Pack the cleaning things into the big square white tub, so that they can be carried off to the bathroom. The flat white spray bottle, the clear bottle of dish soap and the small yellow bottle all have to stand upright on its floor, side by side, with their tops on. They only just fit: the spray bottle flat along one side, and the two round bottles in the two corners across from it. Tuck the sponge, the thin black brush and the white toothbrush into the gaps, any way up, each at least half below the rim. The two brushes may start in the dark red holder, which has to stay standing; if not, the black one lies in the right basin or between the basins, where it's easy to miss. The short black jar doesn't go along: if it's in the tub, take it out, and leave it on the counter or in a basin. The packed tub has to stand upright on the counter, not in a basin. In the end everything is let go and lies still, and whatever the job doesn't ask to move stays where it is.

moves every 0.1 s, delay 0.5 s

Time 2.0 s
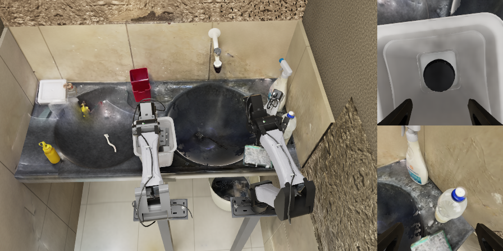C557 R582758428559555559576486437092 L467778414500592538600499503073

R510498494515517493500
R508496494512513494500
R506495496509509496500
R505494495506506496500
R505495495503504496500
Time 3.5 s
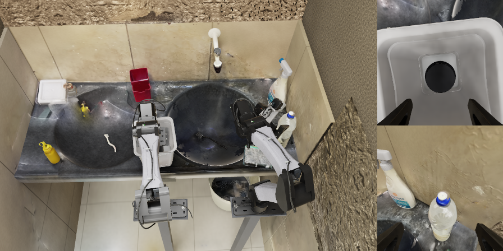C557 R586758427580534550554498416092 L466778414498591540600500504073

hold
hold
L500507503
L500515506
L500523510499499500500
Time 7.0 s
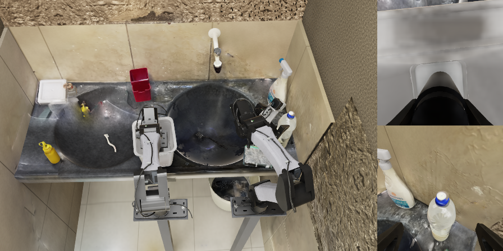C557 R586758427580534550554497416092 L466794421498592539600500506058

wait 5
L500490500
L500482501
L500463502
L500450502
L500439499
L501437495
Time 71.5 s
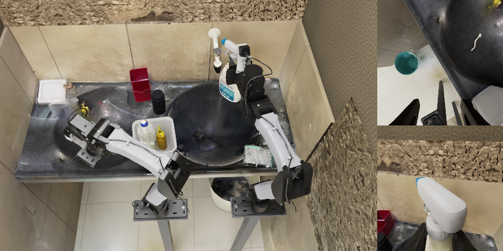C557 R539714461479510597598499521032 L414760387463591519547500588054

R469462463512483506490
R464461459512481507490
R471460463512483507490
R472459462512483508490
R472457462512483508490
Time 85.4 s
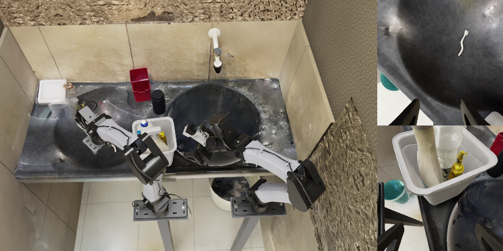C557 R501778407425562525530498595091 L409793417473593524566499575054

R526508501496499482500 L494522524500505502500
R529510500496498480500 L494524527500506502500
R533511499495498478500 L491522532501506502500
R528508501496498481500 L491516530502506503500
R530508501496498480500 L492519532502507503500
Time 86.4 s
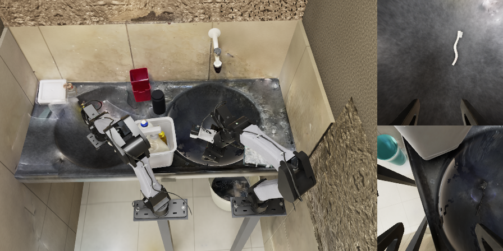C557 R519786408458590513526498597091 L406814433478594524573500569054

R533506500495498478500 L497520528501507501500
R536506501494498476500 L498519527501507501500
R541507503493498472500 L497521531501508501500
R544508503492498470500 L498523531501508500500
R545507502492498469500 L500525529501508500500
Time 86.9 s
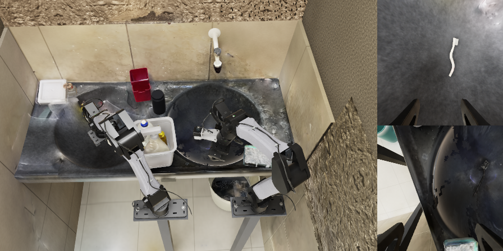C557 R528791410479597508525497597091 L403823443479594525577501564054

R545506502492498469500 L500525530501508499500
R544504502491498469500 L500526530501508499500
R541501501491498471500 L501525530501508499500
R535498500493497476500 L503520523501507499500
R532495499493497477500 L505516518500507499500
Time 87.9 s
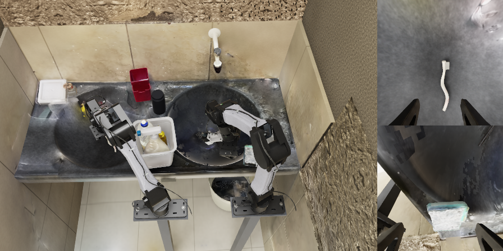C557 R549800415533594495521498598091 L399839458481595526584502555054

R520491496495500485500 L508508507500504498500
R521492496494500484500 L508507507500504498500
R521492496494500484500 L508507507500504498500
R519490495494500486500 L508508506500504498500
R516489494495501489500 L508507504500503498500
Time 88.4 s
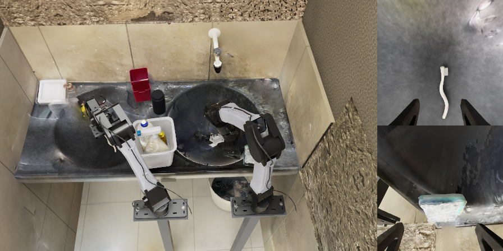C557 R553802417546589493519498598091 L398840460481594527585502553054

R514488494495501491500 L505505502
R512488493495500491500 L502501501
R512488493495500491500
R512489492495500492500
R510490492495500493500
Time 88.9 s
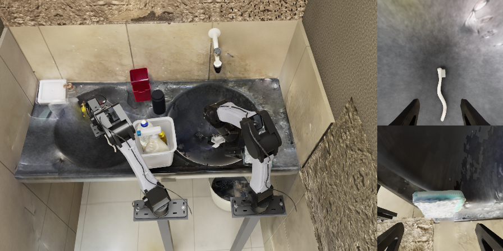C557 R556803418553584491519498598091 L400842462483595528586501551054

R508492492496500494500
R506494493496500496500
R504497495497500498500
R502498497
R500500499
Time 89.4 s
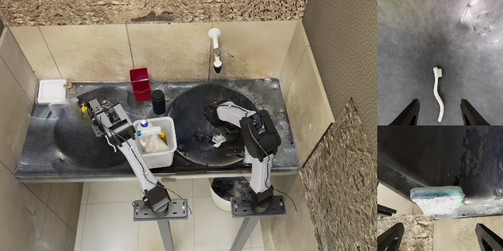C557 R558801418556582490519498598091 L400842462484595528587500550054

hold
hold
hold
R501507499500498500500
R503514497500496500500
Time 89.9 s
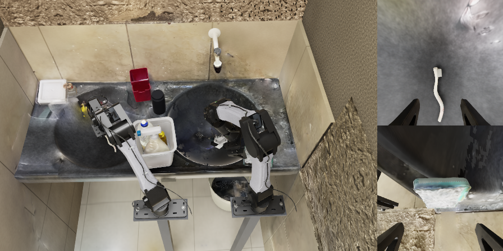C557 R559800416559579488519501598091 L400842462484595528587500550054

R507525496500495499500
R509532496500494500500
R508531499501495501500
R506528503502496502500
R505525504503497502500
R504522504502497501500
R504520503502497501500
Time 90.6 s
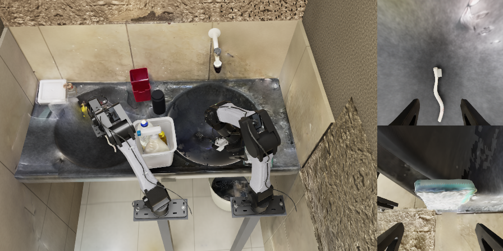C557 R561804414561578487517502598091 L400842462484595528587500550054

R503518502502497501500
R503514501501497501500
R503514501
R503515501
R504516499
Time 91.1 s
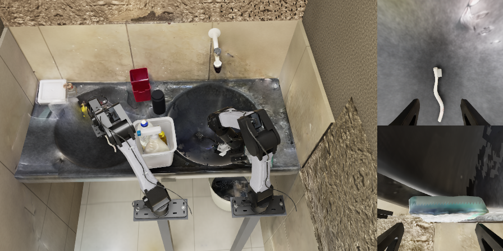C557 R564810414561578488516502599091 L400842462484595528587500550054

R504514499
R503511500
R502509500
R501508499
R501507499
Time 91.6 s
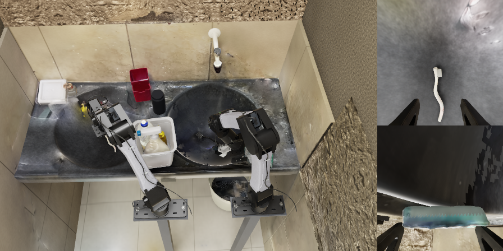C557 R565813414561578489516501599091 L400842462484595528587500550054

R501507498
R501506499
R500504500
R500502501
hold
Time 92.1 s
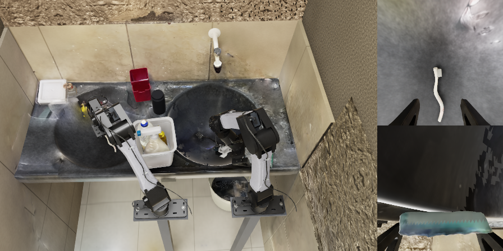C557 R565815414561579490515501599091 L400842462484595528587500550054

hold
hold
R500500499500501500494
R500500499500501500494
R500500499500501500488
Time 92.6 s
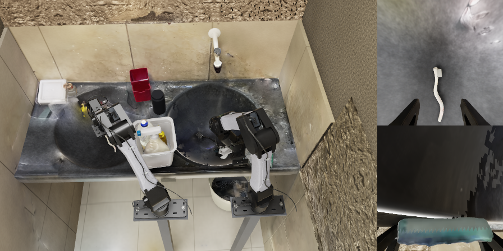C557 R565816414561579491513501599091 L400842462484595528587500550054

R499500499500501500488
R499500499500501500488
R500500499500501500488
R499500499500501500488
R499500499500501500488
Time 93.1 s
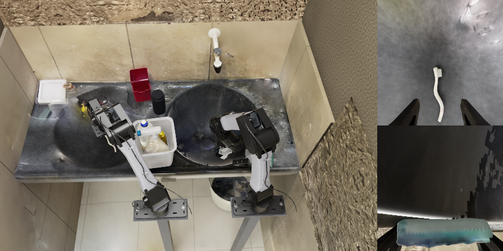C557 R565816414561579491513501599082 L400842462484595528587500550054

R499500499500501500488
R499499500500500501494
R499499500500500501494
R499499500500500501494
R499499500500500501504
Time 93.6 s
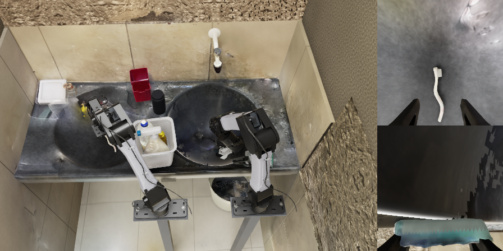C557 R566816414561579491513501599067 L400842462484595528587500550054

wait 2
R499491500
R500482500
R499462500
R498444501
R491437504504501507500
R485440502506502511500
R479450498506503516500
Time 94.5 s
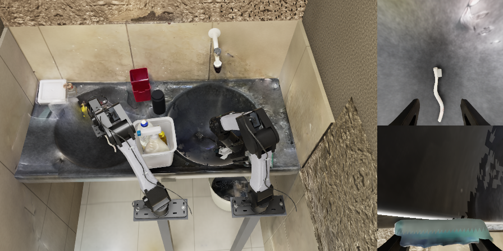C557 R566816414561579491513501599067 L400842462484595528587500550054

R474458499506504519500
R468462500507503522500
R463462502508502524500
R458459503509500526500
R455456505510499527500
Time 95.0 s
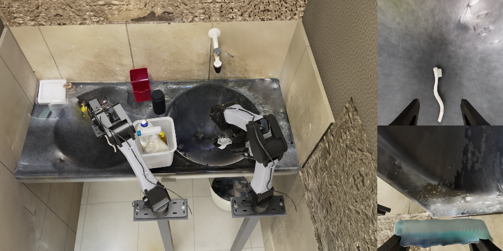C557 R561798417551586496516495599067 L400842462484595528587500550054

R452454505509498527500
R450452505509497528500
R447451504508495528500
R446449504508494529500
R444446504507493529500
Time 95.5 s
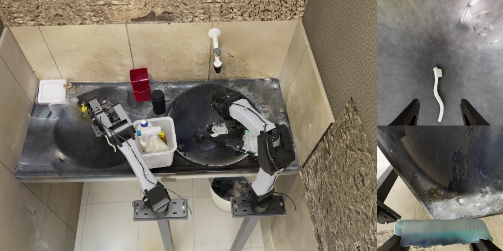C557 R550786419528596502521492597067 L400842462484595528587500550054

R442444504507492530500
R440444504506491530500
R439448504504490530500
R438451504502489529500
R437452504502488529500
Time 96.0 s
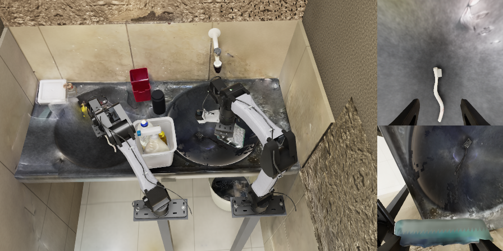C557 R531769422494599511519490598067 L400842462484595528587500550054

R437451503502487529500
R437450502501487530500
R439453502501486530500
R440455502500485531500
R444462501500485532500
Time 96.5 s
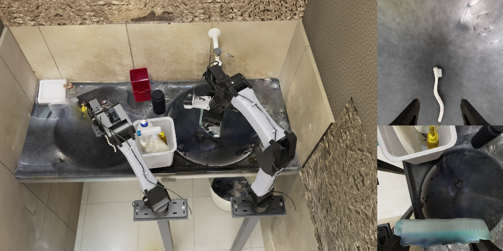C557 R511751424462591513512491599067 L400842462484595528587500550054

R446465501501485533500
R455477499500485532500
R462491498499485531500
R472504499500489525500
R479500501505492522500
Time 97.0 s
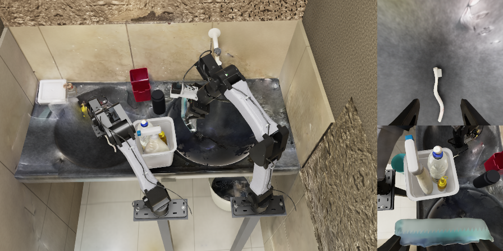C557 R494741424437578501500499600067 L400842462484595528587500550054

R485488504510495520500
R488480505512497519500
R490475505512497517500
R491478505511498514500
R492480506510498513500
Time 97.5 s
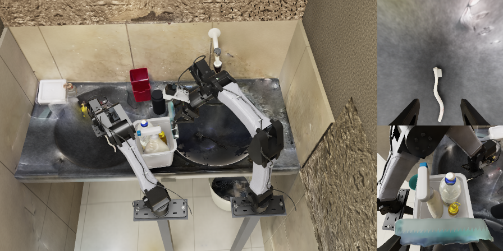C557 R484751421424563483488512599067 L400842462484595528587500550054

R493483505510498511500
R493482504509498511500
R494481504509498511500
R494483504509498511500
R494482503509498511500
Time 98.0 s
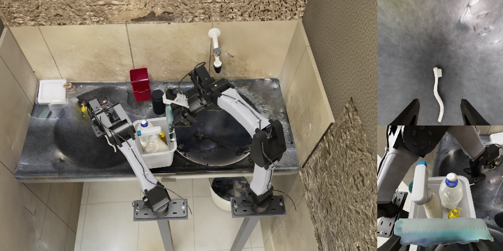C557 R482754421420558484486508599067 L400842462484595528587500550054

R494478503509498511500
R494474503510498511500
R494473503510498511500
R495473503509498511500
R495474503509498510500
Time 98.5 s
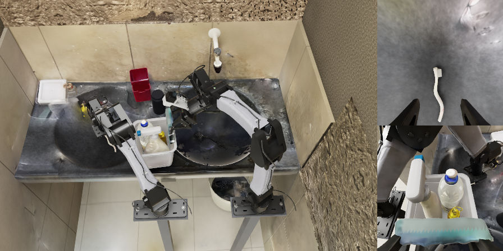C557 R482758421420558484486509599067 L400842462484595528587500550054

R495477503508499509500
R496484504506499507500
R497492504504500504500
R498498503
R499501502
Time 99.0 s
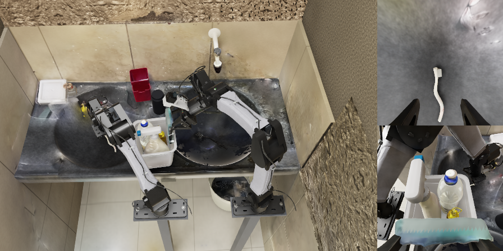C557 R481756421419556485485506599067 L400842462484595528587500550054

R500502501
R500502500
R500503500
R500503500
R500502500
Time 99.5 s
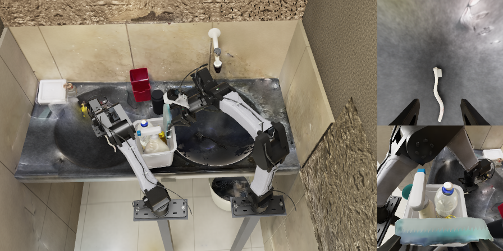C557 R480751422415551487484498599067 L400842462484595528587500550054

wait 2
R500510502
R501518503
R500532503
R499536504
R498533505
R497525507504500503500
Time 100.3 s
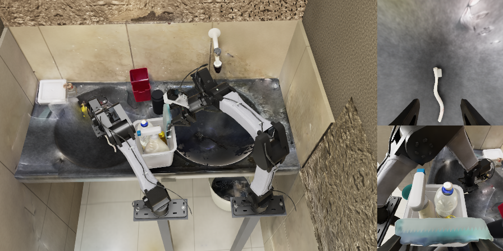C557 R480751422415551487484499599067 L400842462484595528587500550054

R496519508504500503500
R496517508504500502500
R497515507503500502500
R497514505
R497515504
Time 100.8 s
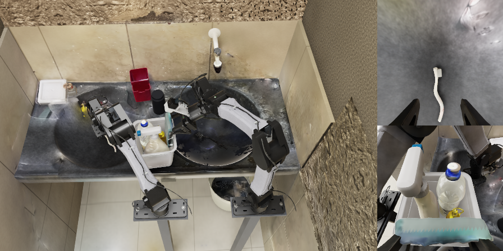C557 R481764421416552485485503599067 L400842462484595528587500550054

R496515503
R496516503
R497517502
R497518502
R497517502
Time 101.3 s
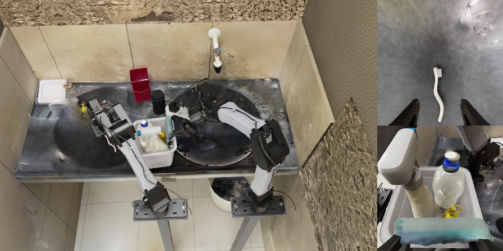C557 R481769422415551488485499599067 L400842462484595528587500550054

R497515501
R497514501
R497514501
R497513501498499498500
R497513500498499498500
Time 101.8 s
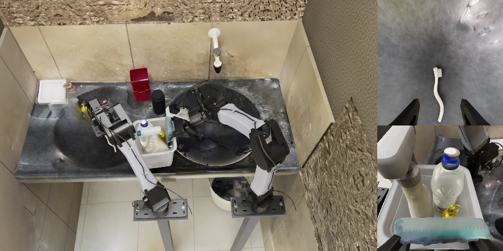C557 R481771423414550489486497599067 L400842462484595528587500550054

R498511500
R499508499
R500506499
R500504498
R501503497
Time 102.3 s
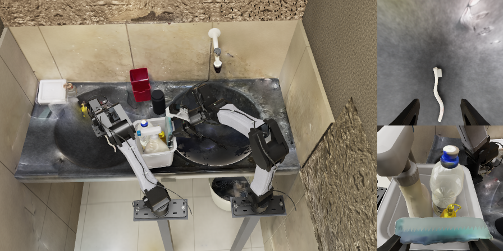C557 R480773424414550489486497599067 L400842462484595528587500550054

R501502497
R501501497
R501501497
R501501497
R501501497
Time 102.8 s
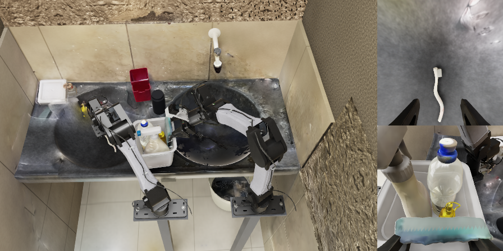C557 R480774424414550489486498599067 L400842462484595528587500550054

R501501498
R501501498
R501501498
hold
R500500499499500500519
R500500499499500500519
R500500499499501500512
R499498502
R499497502
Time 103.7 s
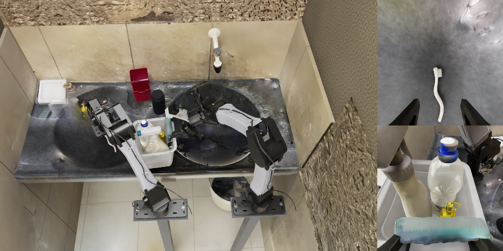C557 R480774424414550489485497599067 L400842462484595528587500550054

R499496503
R499496503
R499496503
R499496503
R499496503
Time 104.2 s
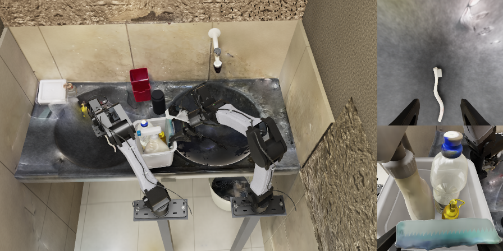C557 R481776423415551487485500599086 L400842462484595528587500550054

R499496502
R499496502
R499497502
R499497501
R500498501
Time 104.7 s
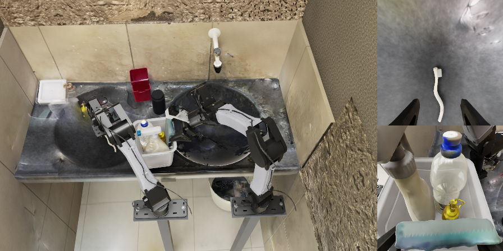C557 R480776423415551487486501599086 L400842462484595528587500550054

hold
hold
L498506501502500501494
L496512502504500502494
L495524503505500503488
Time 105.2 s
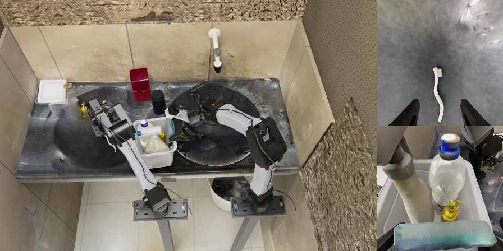C557 R480775423415551488486500599086 L400842462484595528587500550054

L497535502504500502489
L499540499502500500493
L501545497
L503543494498500497500
L502537496
L500530499
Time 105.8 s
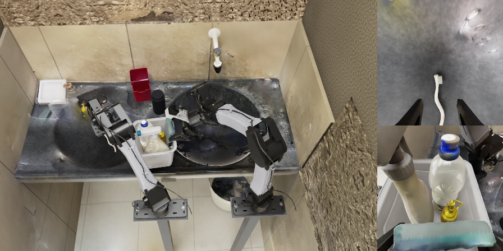C557 R480775423415551488486500599086 L398842466479591535587501550039

L499525501
L499521501
L500521500
L500523499
L500526499
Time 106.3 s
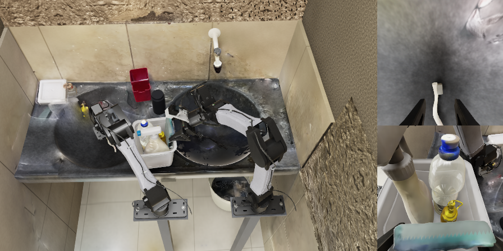C557 R480775423415551488486500599086 L398852466480592534587501550038

L501526497
L502523496
L503520495
L502518496
L502518496
